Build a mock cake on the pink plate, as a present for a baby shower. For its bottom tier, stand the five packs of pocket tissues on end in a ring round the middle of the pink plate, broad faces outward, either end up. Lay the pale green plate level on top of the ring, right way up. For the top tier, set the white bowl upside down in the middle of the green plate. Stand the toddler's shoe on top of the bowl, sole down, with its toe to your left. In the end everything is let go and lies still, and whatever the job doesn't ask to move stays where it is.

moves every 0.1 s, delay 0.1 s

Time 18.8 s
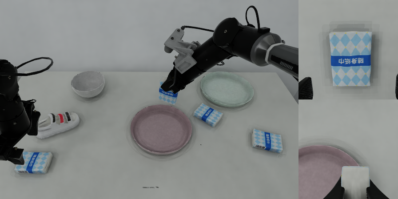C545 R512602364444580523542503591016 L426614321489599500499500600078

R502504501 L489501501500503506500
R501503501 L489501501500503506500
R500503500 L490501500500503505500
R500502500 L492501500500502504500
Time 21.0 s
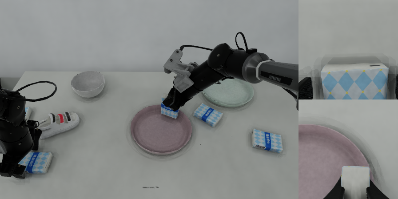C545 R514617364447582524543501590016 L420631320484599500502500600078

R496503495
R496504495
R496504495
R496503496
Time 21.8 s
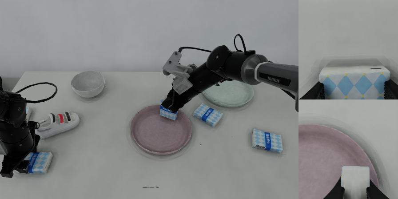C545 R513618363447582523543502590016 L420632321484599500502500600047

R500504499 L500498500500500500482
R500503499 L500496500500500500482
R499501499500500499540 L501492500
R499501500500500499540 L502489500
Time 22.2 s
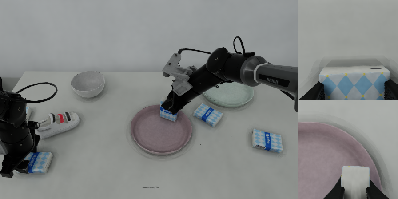C545 R513619362447582523542502591024 L420632320484599500501500600047

R500500500499500500537 L504483500500499498490
R501500500500500499518 L507477502501499497490
R500497500500500499505 L514474503502499495490
R500494500 L520473502502499493490
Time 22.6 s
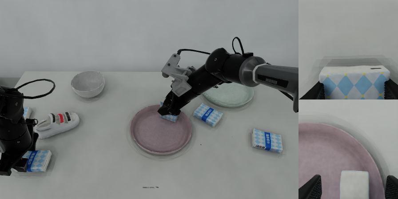C545 R513620362447582523542502591061 L421627320486599499499501600047

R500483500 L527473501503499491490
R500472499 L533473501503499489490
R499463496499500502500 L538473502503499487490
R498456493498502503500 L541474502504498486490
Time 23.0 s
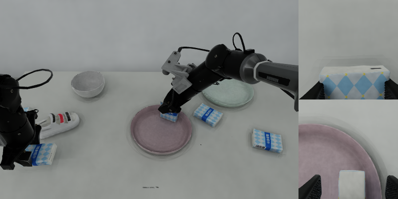C545 R513615362448582522543503590061 L429620320496600501496499600047

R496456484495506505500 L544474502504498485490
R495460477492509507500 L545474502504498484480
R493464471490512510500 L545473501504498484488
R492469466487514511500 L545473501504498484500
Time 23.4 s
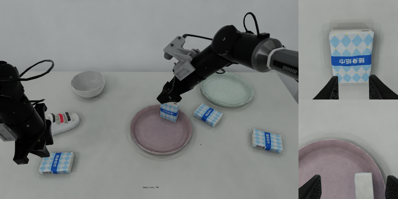C545 R512602357445580522551511586061 L442613320511599505492496600029

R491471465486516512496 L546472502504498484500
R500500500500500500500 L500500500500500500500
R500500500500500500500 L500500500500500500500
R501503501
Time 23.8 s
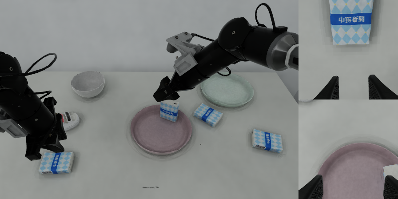C545 R509597351442578521556519581058 L446609319516599506492495600029

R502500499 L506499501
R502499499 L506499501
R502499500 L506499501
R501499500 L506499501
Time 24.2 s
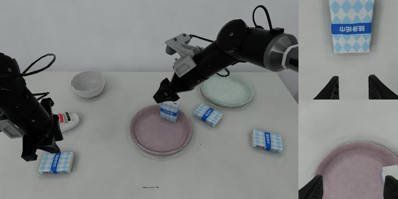C545 R510598351442579521556521580058 L446609319516599506492495600029

R501496498499502501500 L505499501
R501494496498502502500 L503500501500499499500
R498487488494506505500 L501500501500500500505
R496481481490508507500 L499501501500500501505
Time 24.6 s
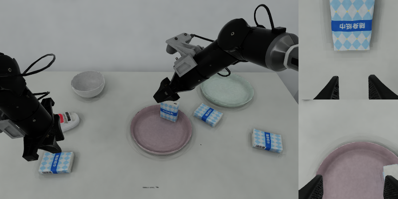C545 R510596350442578521558522578058 L447609319517598506491495600031

R493475473486511510500 L495503502499500503513
R490471468484512512500 L491505502498501505511
R489470466483513513500 L488506502497501507515
R488470466482513513500 L486505503497501508511
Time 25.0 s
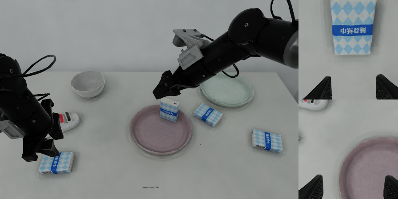C545 R509587341436575519566539564058 L445610319514599504492497600048

R488470466482513513494 L486504503497501508516
R489471466482513512494 L485505503497501508511
R491482476487509509500 L490503502498501505505
R492485479488508508500 L490502502498501505511
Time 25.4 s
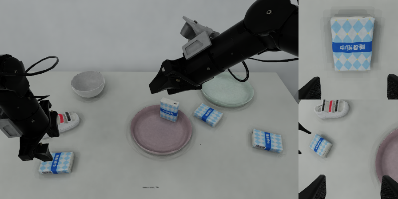C545 R506576331430570518568556547053 L441612320507600502493499600063

R492487481488508508500 L490502502499501505511
R491486481488508508500 L489502502498501506506
R492491486491505506500 L491501501499501505500
R493494488492504505500 L493500501499501503500
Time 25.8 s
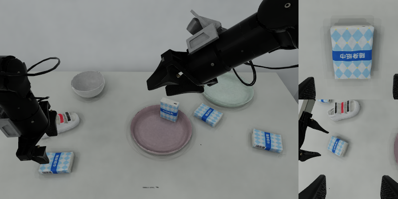C545 R505570325427566518568565535053 L439613320503600500493500600073

R494496489492503504500 L495499501
R494496490492503504500 L495499501
R493496491493503504500 L495500501
R493497493493503504500 L496500501499501503500
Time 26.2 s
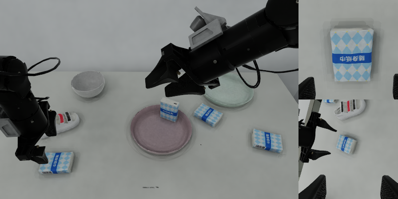C545 R504567322426565518567569529053 L439613320503600500493500600073

R494498494494503504500 L496500501499501503500
R495501496495501503500 L495499501
R495501496495501503500 L495499501499501502505
R494500496495502503500 L496500500499500502505
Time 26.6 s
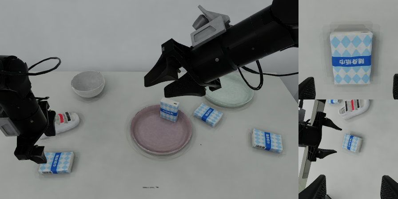C545 R504566320425563518566571525053 L438613320501600500494501600075

R494501497495501502500 L497501500
R495503498496500502500
R495504500
R495504501
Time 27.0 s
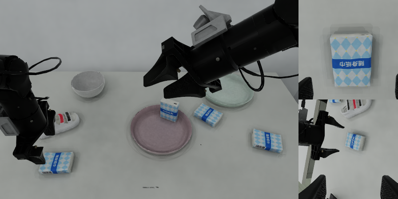C545 R503565319424563517565573522053 L438613320500600499494501600077

R496504501
R496505501
R496505501
R497505501
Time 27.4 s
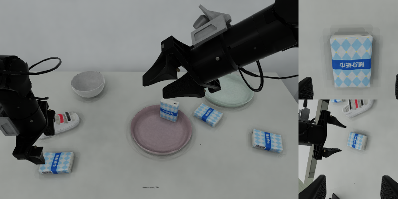C545 R503565319423562516564574521053 L438613320500600499494501600077

R498505502
R499503501
hold
hold
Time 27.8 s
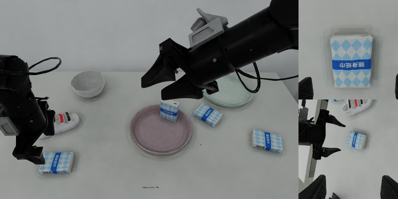C545 R502566319423562515564574521053 L437613320500600499494501600077

hold
L500502500
L499504500
L497513500501501501500
L495521500
L495530500
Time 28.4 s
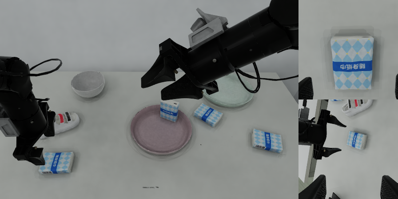C545 R502566319423562515564574521053 L437616320499600498495502600077

L495534500501501501500
L496532501
L497529500
L498522501
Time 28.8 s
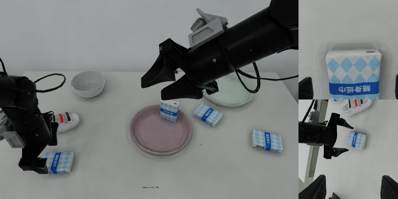C545 R502566319423562515564574521053 L436626320498600498495502600077

L499517501
L499511500
L499507500
L499504499
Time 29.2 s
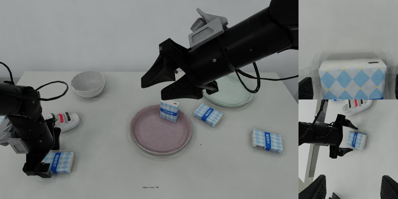C545 R502566319423562515564574521053 L436630320498600499496501600077

L499503499
L499503499
L499502499
L499502499501500500460
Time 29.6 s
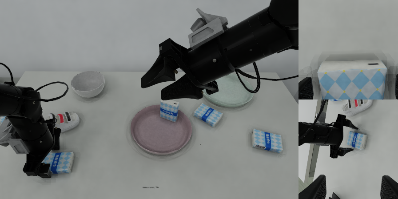C545 R502566319423562515564574521053 L435631320498600499496501600077

L500502499501500500460
L500501500501500500465
L500499500500500500482
L500496500500500500482
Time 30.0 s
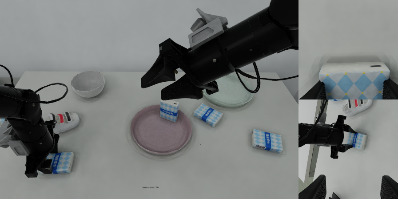C545 R502566319423562515564574521053 L435631320498600500496500600047

L500493500500500500482
L503482500500500499490
L506471500501499497490
L520461500502498491490
L532457500503496485490
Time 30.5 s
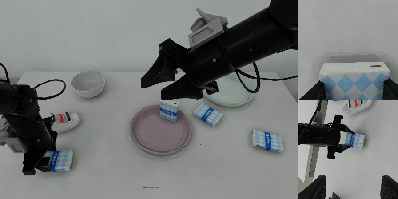C545 R502566319423562515564574521053 L437625320500600500493500600047

L544455499504496480490
L551455499505495477490
L556455499505495476490
L557455499505495475490
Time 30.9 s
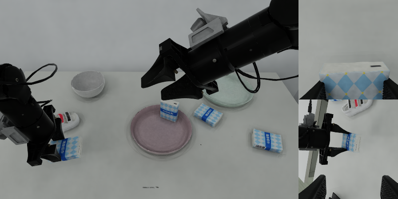C545 R502566319423562515564574521053 L450612320521598506486497599047

L557454499505495474490
L558453500506495474490
L559451500506495473490
L559450500506495473490
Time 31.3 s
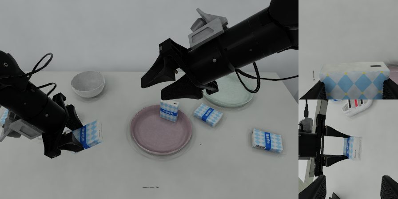C545 R502566319423562515564574521053 L466599319543589514479495598047

L555452500505495474490
L552455500505494475490
L540464501503495480490
L529473503502495484490
